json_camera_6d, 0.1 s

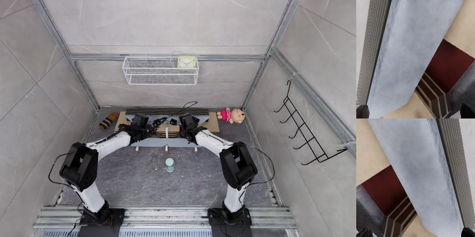R 67 43 947, 3 -17 98, 38 -91 -17, 89. L -213 42 952, -5 -18 98, 35 92 19, 89. Camera 888, 0 -65 -76
{"right": {"position": [0.067, 0.043, 0.947], "rotation": [-0.926, -0.376, -0.034, 0.376, -0.911, -0.170], "gripper": 0.089}, "left": {"position": [-0.213, 0.042, 0.952], "rotation": [0.937, -0.350, -0.012, 0.346, 0.920, 0.186], "gripper": 0.089}}

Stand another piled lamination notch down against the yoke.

{"right": {"position": [0.077, 0.083, 0.934], "rotation": [-0.939, -0.331, 0.098, 0.339, -0.936, 0.093], "gripper": 0.089}, "left": {"position": [-0.216, 0.079, 0.934], "rotation": [0.944, -0.314, 0.100, 0.323, 0.942, -0.089], "gripper": 0.090}}
